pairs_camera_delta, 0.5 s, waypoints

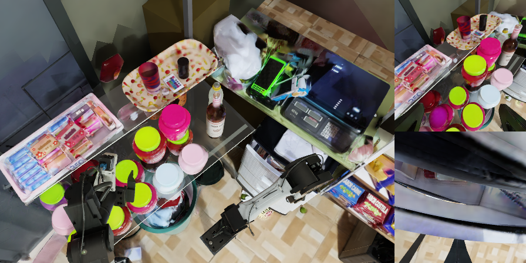R 423 251 1329, 27 7 96, 94 19 -28, 0. L -225 111 818, 5 -55 83, 99 16 4, 92. Camera 1231, 0 -45 -89

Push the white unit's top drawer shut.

R: position x=+23 y=-41 z=+14 rotation rx=+8.5 ry=+3.6 rz=+4.9 | L: position x=+0 y=+0 z=+0 rotation rx=-0.1 ry=+0.0 rz=+0.0 grip=+1
